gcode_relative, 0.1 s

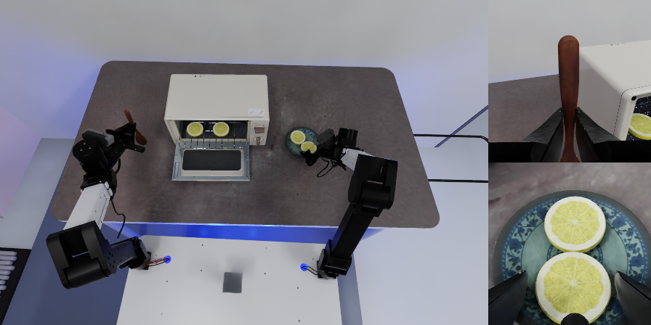R 454 -276 21, 54 51 -67, 67 -74 -2, 76. L 383 348 222, 96 -25 -14, -26 -97 0, 11. Camera -104 -24 945, 46 0 -89, 4 -100 2

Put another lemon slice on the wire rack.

T1 G91 G1 X0.0 Y0.0 Z0.0 A0.0 B0.0 C0.0 S53.0
T2 G91 G1 X0.0 Y0.0 Z0.0 A0.0 B0.0 C0.0 S0.0
